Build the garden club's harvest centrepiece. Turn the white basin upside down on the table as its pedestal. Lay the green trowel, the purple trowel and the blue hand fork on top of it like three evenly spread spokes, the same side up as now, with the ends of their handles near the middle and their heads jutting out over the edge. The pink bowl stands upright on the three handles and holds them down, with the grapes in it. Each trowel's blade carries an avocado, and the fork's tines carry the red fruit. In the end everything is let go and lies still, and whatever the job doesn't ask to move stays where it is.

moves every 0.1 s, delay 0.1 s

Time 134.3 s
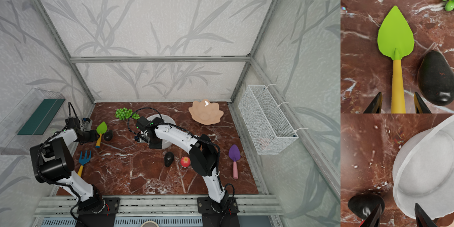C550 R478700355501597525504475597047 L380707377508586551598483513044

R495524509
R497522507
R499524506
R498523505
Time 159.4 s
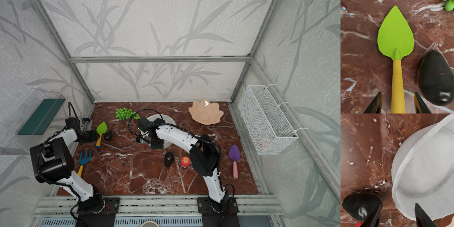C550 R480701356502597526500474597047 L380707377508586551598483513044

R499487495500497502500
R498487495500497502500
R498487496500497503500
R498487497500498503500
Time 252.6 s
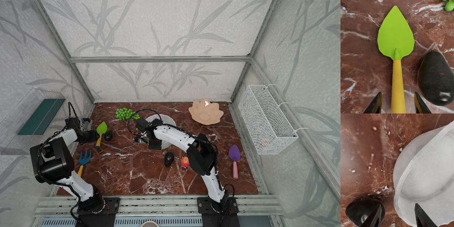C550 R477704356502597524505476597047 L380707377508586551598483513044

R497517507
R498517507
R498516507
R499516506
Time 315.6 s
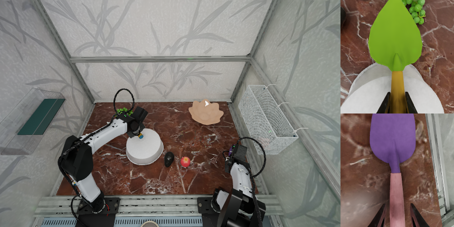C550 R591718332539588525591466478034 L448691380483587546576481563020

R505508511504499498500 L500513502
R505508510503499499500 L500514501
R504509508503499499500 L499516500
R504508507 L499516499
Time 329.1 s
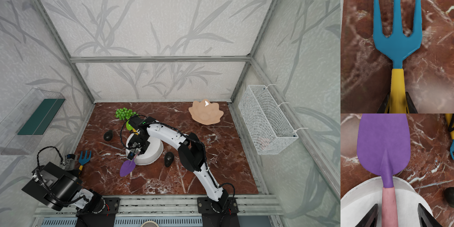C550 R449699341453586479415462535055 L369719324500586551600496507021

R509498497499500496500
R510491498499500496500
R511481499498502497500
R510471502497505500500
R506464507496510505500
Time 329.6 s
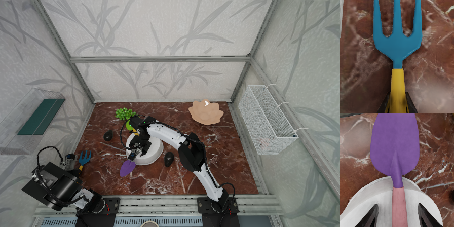C550 R453699339459588476412469537055 L369719324500586551600496507021

R503458510495515510500
R504456513494520513500
R505454513493523516500
R503457514492524518500
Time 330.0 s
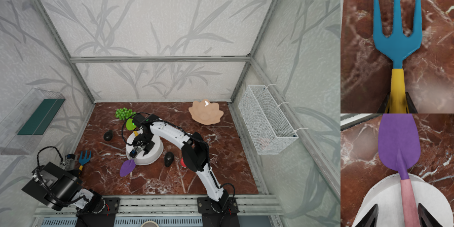C550 R457696339458587475418475551055 L369719324500586551600496507021

R500461515492524519500
R500464517492524519500
R500465519492524520500
R501464520493524520500
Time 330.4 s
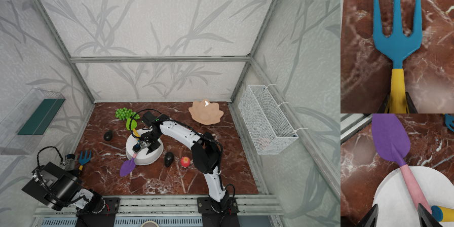C550 R462693340448583479435478573055 L369719324500586551600496507021

R502463521494524521500
R503463521494524521500
R504463522494524521500
R505464523495523521496
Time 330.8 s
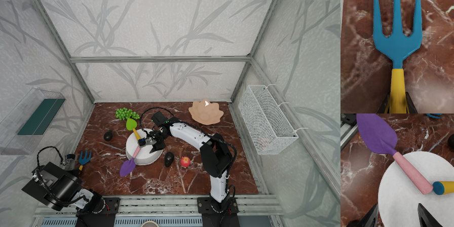C550 R467691343438577485458483589055 L369719324500586551600496507021

R506464524495523521500
R507465523495523521500
R508464524496523521500
R509464524497523520500
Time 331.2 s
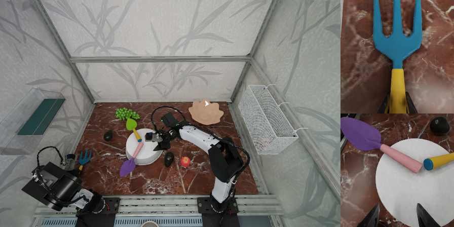C550 R473691347430572495484492598052 L369719324500586551600496507021

R509464525497523520500
R510464526497522520500
R511465526498522520500
R512465526498522520495 L503493500
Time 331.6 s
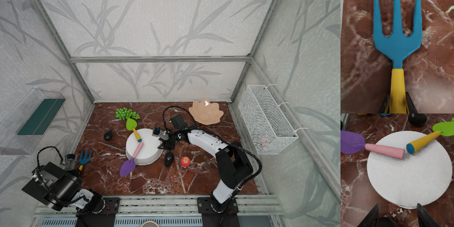C550 R480690352426567506511502599052 L369719324500586551600496507021

R513465525499522520495 L505485500
R514465526500522520500 L512476502500503500490
R515465527500523519500 L517468504500505501490
R515465528501523519500 L524467509500509501490
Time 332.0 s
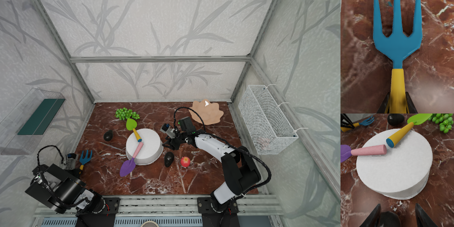C550 R487690356424562518535515593048 L372716324501586551600496505021

R516465529501523518500 L529469511500511501490
R518466530502523517500 L534474512499512500490
R519467530502524517500 L536477511499512500490
R520467530502524516495 L534477512499512500490
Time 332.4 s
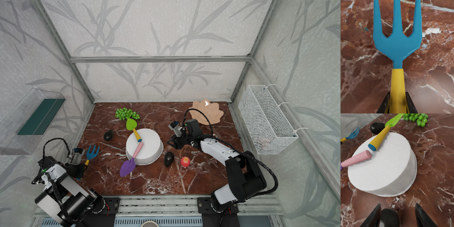C550 R494690360425558530554529579048 L382708328508585552599497489021

R521467529503524516495 L532476513500512500490
R522466530503524516500 L529474514499512500490
R522467530503524516500 L528472515500512501490
R521467530504523515500 L528470516500512501490
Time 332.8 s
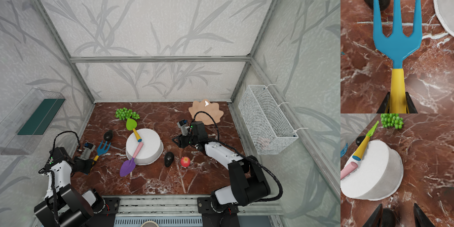C550 R502691365430557543569541559043 L394702332519585550596495471021

R520467529505522514500 L527468516500512501490
R516466526507518512500 L519473512500508501490
R515466526508517512500 L519473513500508501490
R516466526508517512500 L522474513499509500490
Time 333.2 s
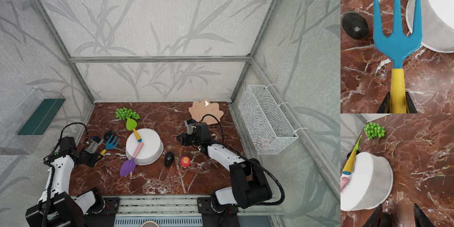C550 R509692369437557552577551539043 L404695337528584547589495456021

R515467525509516511500 L522474513499510500490
R518467526508518511500 L522472515500510501490
R520467527508519512500 L524472515500511501490
R516465525509516510500 L519477512500508501490
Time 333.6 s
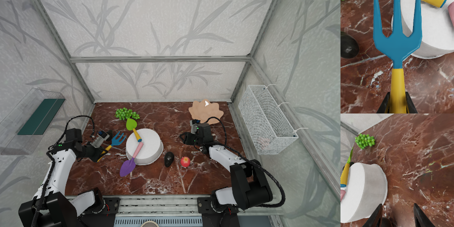C550 R515693373443558558580557521043 L413688341536584542582493443021

R518466525509517511495 L519478513501508501490
R520467526508519511495 L522479513501508501490
R525469528507523512500 L530478517501511502490
R527469529506524513500 L533477519501512502490
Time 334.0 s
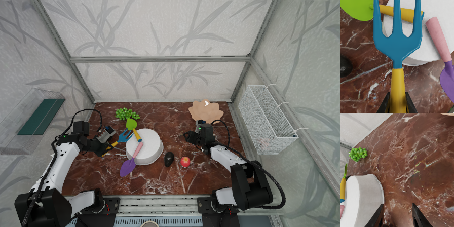C550 R522694376452559564579562502039 L422683345542584536574492433021

R527470529506525513500 L532480519502511503490
R527470530505525513500 L531482519502510503490
R527471530505525513500 L532484518502509504490
R527473530505525512500 L533485519503509504490
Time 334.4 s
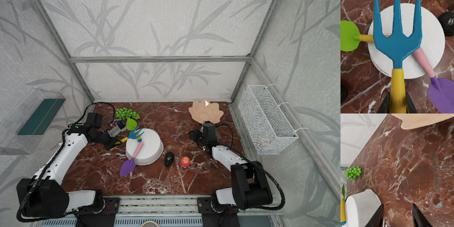C550 R531696379464562570571567478039 L434679349547584528561492421021

R527474531504525512500 L534486519503508505490
R527474532504526512500 L534488520503508505490
R527472534504526512500 L534488521504508504490
R527472534504526512500 L533490521504508504490
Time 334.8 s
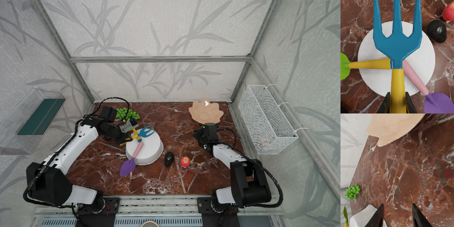C550 R539698382476566571557569456039 L447677354549585521550493413021

R527474534504526512500 L534491519505508504490
R526476533504526511500 L536492519505508504490
R525478533504526511500 L536495518505508504490
R525478533504526511500 L536498519505508504490
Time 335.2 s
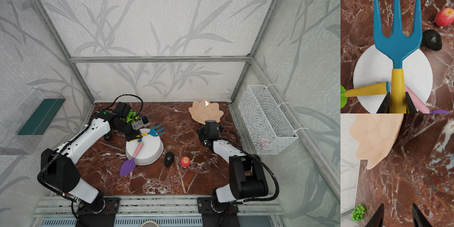C550 R548701386488571570538568437039 L460678357549586515538494408021

R524479533504526511500 L533504517506509504490
R522479532504525510500 L530507516506509503490
R517478529506520508500 L520504514506506502490
R515478528507517506500 L515503515507506501490
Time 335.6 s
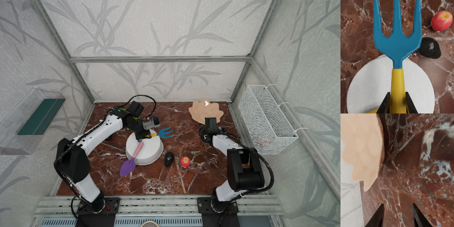C550 R554703390498576565516565425039 L471682359548588508528494404021

R514479527507515505500 L512501515508505501490
R513478528508514505500 L513502515509506501490
R511477527508513504500 L512502514508505500490
R509476526509510503500 L509499513508504500490
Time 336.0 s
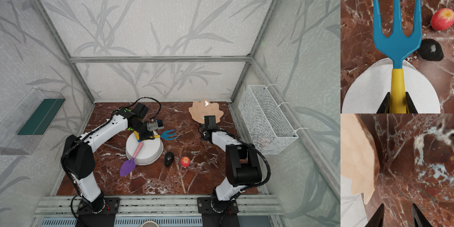C550 R558705391504579562503562421039 L475686360547588506523494403021

R509476526510508503500 L507497513508503500490
R508476525510507502500 L506498512507503500490
R508476526510507502500 L506501511506503500490
R508476527510507502500 L505503510506503501490
